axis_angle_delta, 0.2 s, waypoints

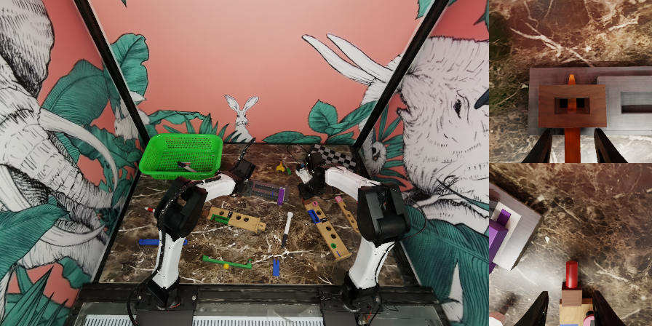R 390 -219 56, 23 6 -97, 34 -94 2, 43. L 430 57 43, 50 -12 -86, -23 -97 0, 42. Camera -122 54 879, 64 0 -77, 1 -100 1

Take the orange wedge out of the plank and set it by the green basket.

right rotation: -0.26 -0.93 -0.27 0.1; gripper: 4.3
left position: -0.1 -0.1 -0.1; rotation: -0.41 0.22 -0.88 0.4
